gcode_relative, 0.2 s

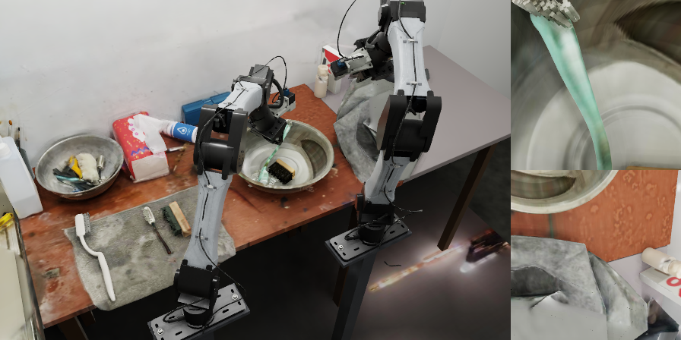R 253 -330 309, 48 5 -87, 87 -4 48, 21. L 362 -163 84, 7 -42 -90, -94 -33 7, 33. Camera -526 374 1007, 62 -33 -71, -47 -88 0

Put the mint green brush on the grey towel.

T1 G91 G1 X0.0 Y0.0 Z0.0 A0.0 B0.0 C0.0 S21.1
T2 G91 G1 X-0.6 Y0.4 Z-3.9 A0.5 B0.5 C0.4 S33.4
